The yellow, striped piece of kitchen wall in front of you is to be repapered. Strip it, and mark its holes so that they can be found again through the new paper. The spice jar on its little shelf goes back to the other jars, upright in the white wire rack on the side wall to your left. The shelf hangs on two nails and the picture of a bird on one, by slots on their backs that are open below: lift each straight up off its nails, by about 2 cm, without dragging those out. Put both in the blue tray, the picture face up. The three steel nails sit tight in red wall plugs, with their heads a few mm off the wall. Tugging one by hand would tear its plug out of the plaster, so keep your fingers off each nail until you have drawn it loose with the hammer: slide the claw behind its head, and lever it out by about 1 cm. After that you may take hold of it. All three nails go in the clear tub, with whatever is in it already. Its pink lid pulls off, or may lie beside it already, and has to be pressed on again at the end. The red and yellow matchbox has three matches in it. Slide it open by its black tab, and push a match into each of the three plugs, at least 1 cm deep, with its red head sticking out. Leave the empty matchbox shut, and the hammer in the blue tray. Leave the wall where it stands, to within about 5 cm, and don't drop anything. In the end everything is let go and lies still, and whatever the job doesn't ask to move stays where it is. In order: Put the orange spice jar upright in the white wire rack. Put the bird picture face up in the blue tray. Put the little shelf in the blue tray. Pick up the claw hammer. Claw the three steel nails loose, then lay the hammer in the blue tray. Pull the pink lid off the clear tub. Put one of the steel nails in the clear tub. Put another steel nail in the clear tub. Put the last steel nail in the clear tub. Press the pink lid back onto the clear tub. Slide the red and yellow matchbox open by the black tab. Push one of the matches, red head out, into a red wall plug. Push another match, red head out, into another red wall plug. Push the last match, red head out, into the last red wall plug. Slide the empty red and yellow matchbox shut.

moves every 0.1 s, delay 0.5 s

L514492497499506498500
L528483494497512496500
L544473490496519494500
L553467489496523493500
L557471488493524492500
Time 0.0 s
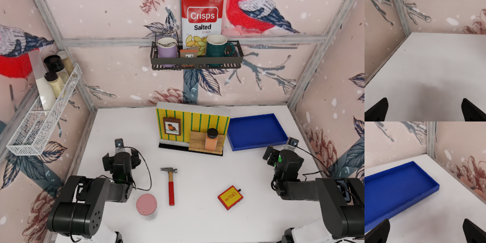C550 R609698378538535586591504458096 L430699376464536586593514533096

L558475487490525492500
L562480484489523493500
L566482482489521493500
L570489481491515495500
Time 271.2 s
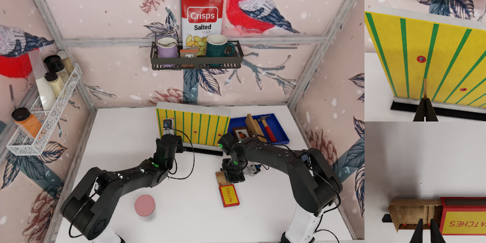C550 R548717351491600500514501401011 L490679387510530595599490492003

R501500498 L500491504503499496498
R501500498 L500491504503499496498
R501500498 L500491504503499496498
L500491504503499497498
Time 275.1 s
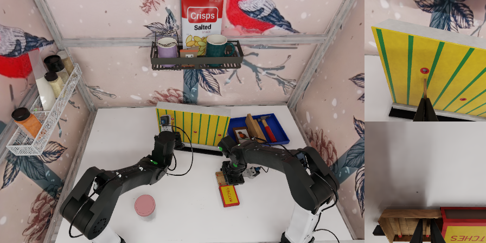C550 R549721350491600499514500401011 L488675390510526596599486493003

L500492500
L501492500
R500500499500499500489 L504490501503502497498
R500500499500499500489 L506487501505503496498
L503488503505502496498
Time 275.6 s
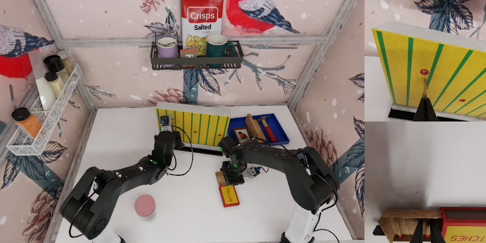C550 R549721350491600499514500401011 L488674390511526596599485493003

L498489504504500497498
L495493504503499498498
L494495504
L494495504502499499498
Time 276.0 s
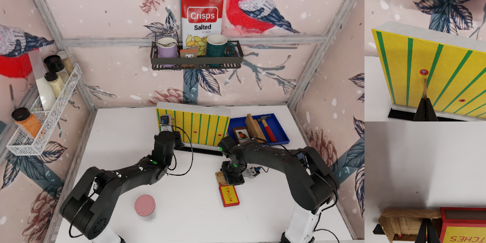C550 R549721350492600499514500401003 L489674390511525596599485493003

L494496503
L495497502
L496497502
L496497501
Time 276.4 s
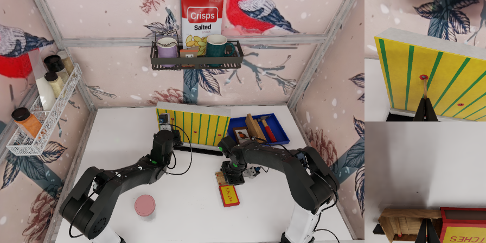C550 R549721350491600499515500401003 L488672391512523597598483492003

L496497501
L496497501
L496497501
L496497501
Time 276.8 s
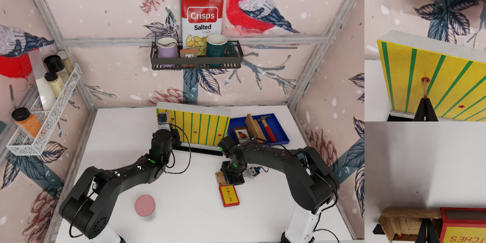C550 R549721350491600499515500401003 L487672392513522597598482491003

L496497501
L496497501
L496497501
L496497501
L497497501
L497498500
L497498500
L497498500
L497498500
L497498500
L497498500
L497498500
L497498500
L497498500
L497498500
L497498500
L497498501
L503502500499501500498
L509507500497504500498
L509507500497504500498
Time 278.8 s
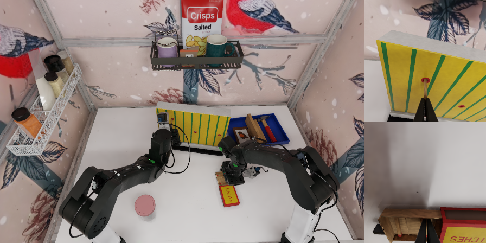C550 R549721350491600499515500401003 L487672392513522597598482491003

L508507500498506506498
L508506501499508512498
L507507501500509518498
L507507502501510521498
L504505502502507522498
L502502502503503522498
L502502505503501517498
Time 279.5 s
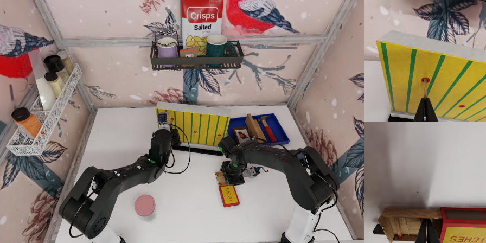C550 R549721350491600499515500401003 L487672392513522597598484490003

L502501507502499513498
L502501510502499508498
L503501513501498505498
L503501513
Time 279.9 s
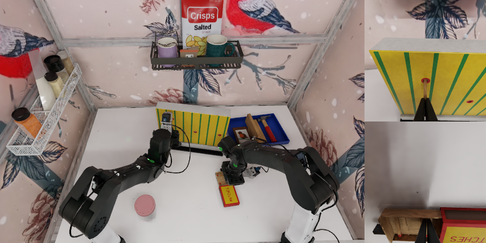C550 R549721350491600499515500401003 L487672392514522597599503485003

L503501514
L503501514
L503501513
L503501511
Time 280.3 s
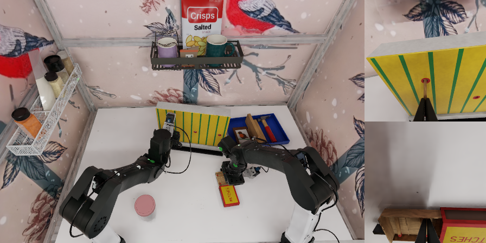C550 R549721350491600499515500401003 L487672393513521597598515483003

L502501509
L502501509
L502501509
L502501509
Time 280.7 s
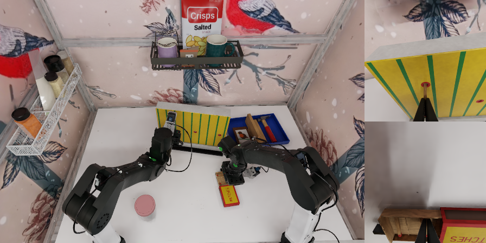C550 R549721350491600499515500401003 L487672395512521597597516484003

L502501509
L502501509
L502501507
L501501503
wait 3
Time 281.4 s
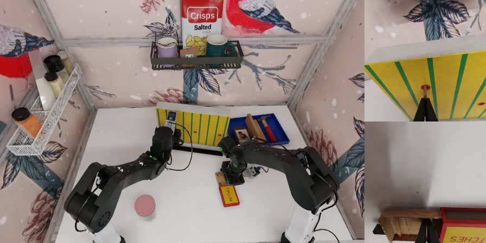C550 R549721350491600499515500401003 L488672396512521597597517485003

L501501500500501500540
L501501500500501500540
L504503499499502500540
L514509494497506501529
L518513493495508501521
L519513493495508501507
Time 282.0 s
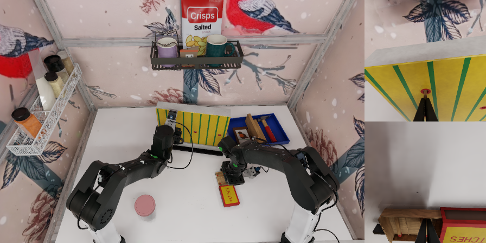C550 R549721350491600499515500401003 L487672397510521597598517486010

L519513492495509501500
L519515492495509501500
L519516492495509501500
R500487500 L519516477495509501500
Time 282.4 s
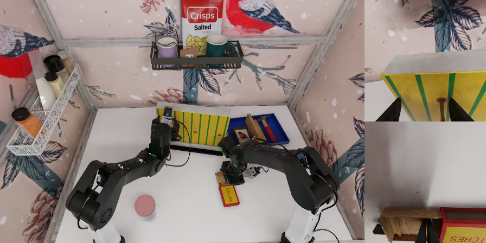C550 R549721350491600499515500401003 L483669399504517598598516493066

R500475500 L518516463495509501500
R497462498500497499498 L522521447494514501500
R492450500502493500498 L528519439494518500500
R482441498504482499498 L540525437493528497460
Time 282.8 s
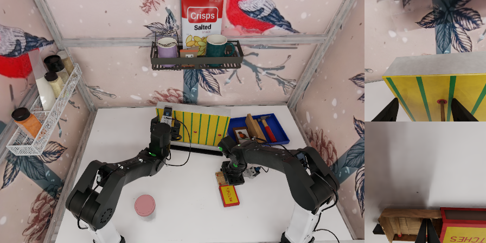C550 R549721350491600499515500401003 L483668399504516599599516494069

R475439490504472497498 L550533437492537496460
R468440492503466495498 L559542436490544495474
R466442499503464495498 L565544433489549495494
R468454519501473497498 L568541429489551494500
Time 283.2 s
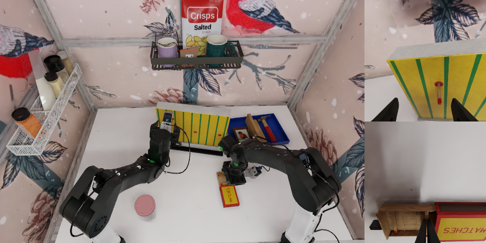C550 R550717348493600496515497401003 L483670391505518598598517492069

R470472534497482498498 L567537425490552493500
R478488535495490498498 L560531429491547493500
R482493530494494499498 L553530434491543494500
R492493514495497500498 L539526448492532497500
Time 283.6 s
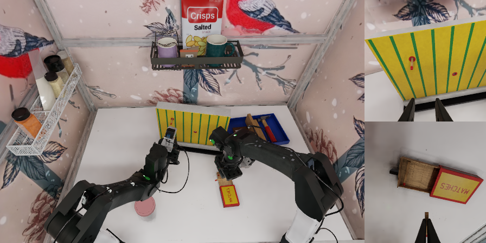C550 R539700347493600499540502409003 L491676377528521594594514469026

R497493505497498500498 L527521459492524498500
R500495498 L519517466493518500500
R499496499 L515518470493515501500
R497496502 L513520472492513501500
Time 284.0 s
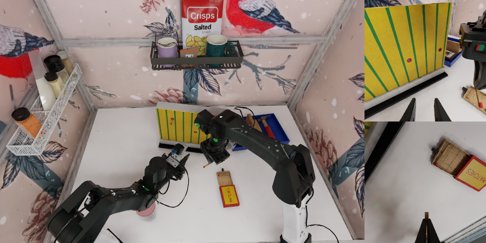C550 R527691358493600498556502417003 L505684363561522576577507436025

R497496504 L512520472492512502500
R496496504 L512521473492512502500
R496496504 L512521473492512502500
R496496504 L511521473492512502500
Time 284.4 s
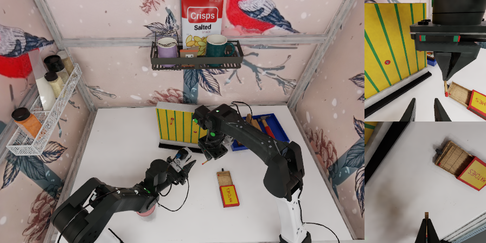C550 R527690360494600494558499418003 L510685358571520567568505427025

R496496504 L511521473492512502500
R496496504 L512521473492512502500
R496496504 L512521473492512502500
R497496504 L511521473492512502500
R498499503 L511521473492512502500
L511521473492512502500
R499502500 L511521473492512502500
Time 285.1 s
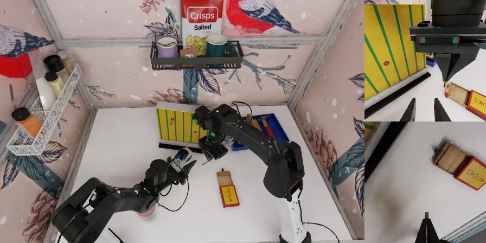C550 R527690360495600494558498418003 L511684358572519567567505426025

L511521473492512502500
L510519476493511502500
L508513483494508501500
L505509489496505501500
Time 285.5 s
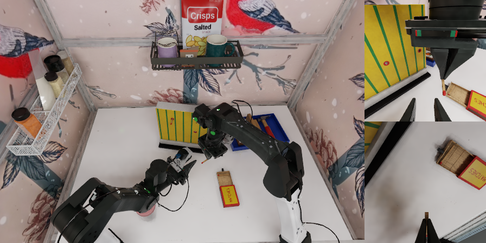C550 R526689361493600495558500419003 L511684358572519567567505426025

L503508492496504501500
L503508493497503501500
L502508494497503501500
L502508494497503501500
